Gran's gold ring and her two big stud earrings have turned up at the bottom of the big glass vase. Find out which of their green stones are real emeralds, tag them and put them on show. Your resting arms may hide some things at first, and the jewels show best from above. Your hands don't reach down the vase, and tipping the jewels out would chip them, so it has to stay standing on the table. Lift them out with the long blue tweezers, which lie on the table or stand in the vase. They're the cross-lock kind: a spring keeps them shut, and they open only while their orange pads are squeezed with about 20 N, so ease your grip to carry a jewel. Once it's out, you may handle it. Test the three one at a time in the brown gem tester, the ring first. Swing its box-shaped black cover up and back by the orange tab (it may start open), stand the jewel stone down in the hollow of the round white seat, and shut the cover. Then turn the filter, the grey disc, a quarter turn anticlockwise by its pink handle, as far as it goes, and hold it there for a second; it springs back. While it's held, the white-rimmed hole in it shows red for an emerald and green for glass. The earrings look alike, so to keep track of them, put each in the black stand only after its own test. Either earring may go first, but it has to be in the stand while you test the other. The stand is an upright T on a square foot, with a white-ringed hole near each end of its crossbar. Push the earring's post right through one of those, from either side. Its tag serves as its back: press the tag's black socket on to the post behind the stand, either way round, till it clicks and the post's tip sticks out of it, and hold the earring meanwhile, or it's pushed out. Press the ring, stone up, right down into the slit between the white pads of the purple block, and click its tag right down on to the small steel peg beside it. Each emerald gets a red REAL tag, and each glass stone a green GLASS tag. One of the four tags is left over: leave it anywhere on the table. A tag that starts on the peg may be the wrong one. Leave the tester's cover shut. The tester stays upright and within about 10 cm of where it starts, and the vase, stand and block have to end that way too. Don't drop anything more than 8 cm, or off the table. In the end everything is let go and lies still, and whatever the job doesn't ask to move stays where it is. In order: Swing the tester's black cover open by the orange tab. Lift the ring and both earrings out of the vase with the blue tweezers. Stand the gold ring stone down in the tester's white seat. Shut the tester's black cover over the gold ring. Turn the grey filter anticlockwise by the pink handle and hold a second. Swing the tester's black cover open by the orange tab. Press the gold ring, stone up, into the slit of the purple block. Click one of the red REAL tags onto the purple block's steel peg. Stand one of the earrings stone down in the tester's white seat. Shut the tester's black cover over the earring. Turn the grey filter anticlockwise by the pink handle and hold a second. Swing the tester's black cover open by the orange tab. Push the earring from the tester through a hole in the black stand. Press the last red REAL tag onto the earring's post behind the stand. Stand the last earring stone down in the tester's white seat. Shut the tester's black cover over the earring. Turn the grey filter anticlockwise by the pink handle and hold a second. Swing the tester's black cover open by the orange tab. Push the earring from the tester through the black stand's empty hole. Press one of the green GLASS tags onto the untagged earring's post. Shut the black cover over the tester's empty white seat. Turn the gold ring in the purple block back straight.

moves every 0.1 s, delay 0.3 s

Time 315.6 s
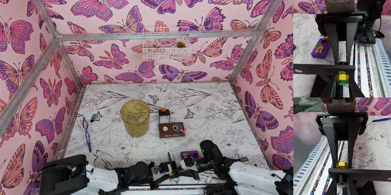C551 R524700298408533481481503598015 L520700298591539516517501401021

R497499502 L509500504
R496498502 L510500504
R498498502 L508499503
R500498502503501500500 L505499503
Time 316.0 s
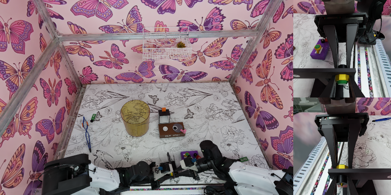C551 R524700298408533481481504598015 L521700298591539516517500401021

R500498502503500500500 L505499503
R500499502 L505499503
R500499502 L505499503
R499499502 L505499503
R499498502 L505499503
R499498502 L505499503
R499498502 L504499503
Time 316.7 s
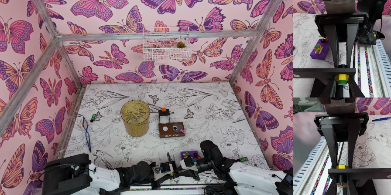C551 R524700298408533481482504598015 L521700298591539516517500401021

R499498502 L504499503
R499498502 L505499503
R499498502 L504499503
R499498502 L505499503
R499498502 L504499503
R499498502 L504499503
R496498500 L506499502
R493498498 L507499502500498499490
R493498498 L507499502
R491498498 L509499502
R489497498503499501500 L510499503
R489496499503499501500 L510499503
R489496499504498501500 L510499503
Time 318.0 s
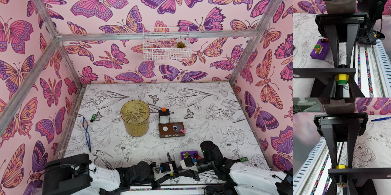C551 R524700298407533482483504598015 L521700298591539516517500402021

R491496499504498501500 L508499502
R493496500504498501500 L506499502
R495496500504498501500 L504499501
R497496500504498501500 L502499501
R497496500504498501500 L502499501
R497496500503498501500 L503499501
R497498500503498500500 L503499501
R497498499503498500500 L503499501
R497497500503498500500 L503499501
R497498500 L503499501
R497498499 L503499501
R497498499 L503499501
R497498499 L503499501
R497498500 L503499501
R497498500 L502499501
R497498499 L503499501
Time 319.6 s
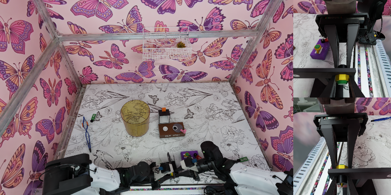C551 R524700298407533483483503598015 L521700298591539516518500402021

R497498500 L503499501
R499499500501499500515 L501500501500499500515
R501500500500500500515 L500500500500500500515
R501500500500500500510 L499500500500500500511
hold
R505500500 L495500499
R509500501 L491500498
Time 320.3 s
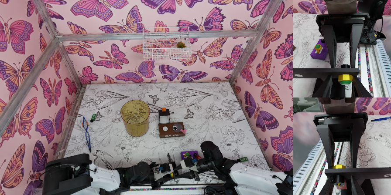C551 R524700298407533483483503598029 L521700298591539517518500402035

R516497502 L483496497
R521497503 L476498496
R521495502 L472505494499500505500
R517494499499498498500 L473515495498500509500
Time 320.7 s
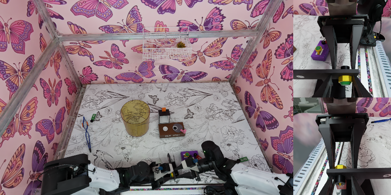C551 R526699299407532483483502598029 L521696298592535517518501402035

R512497495498497498500 L478525496497500511500
R515496495497497498500 L475525496497500512500
R519491498498498498500 L471522495497500512500
R515491500 L474520496498499511500
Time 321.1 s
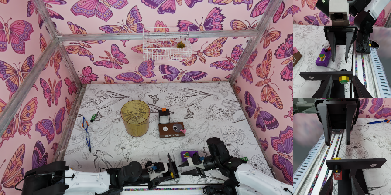C551 R531696301406531485484500599029 L517689297594529517517501402035

R509495494498497499500 L481524496497500511500
R505501489497497499500 L487536497496500514500
R503500492497498499500 L489537498497500513500
R502499496 L490530499497499511500
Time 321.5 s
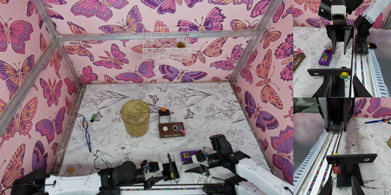C551 R535694302406532485484500599029 L513685296595526517518502402035

R502499498 L490524499498499508500
R501498500 L492519499499499507500
R500498501 L494512500499499504500
L497505501
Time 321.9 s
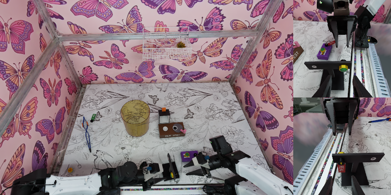C551 R535694300407533482482502598029 L511690295593534516517501401035

L499501502
hold
L500499501
hold
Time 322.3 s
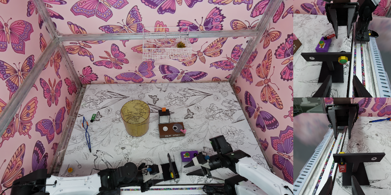C551 R536694300407533482482503598029 L509695295591539516517500401035

hold
L501498500
L501497500
L501497500
L501498500
L501498500
L498498502501499501493
L495499505501497502493
L488500511501494506490
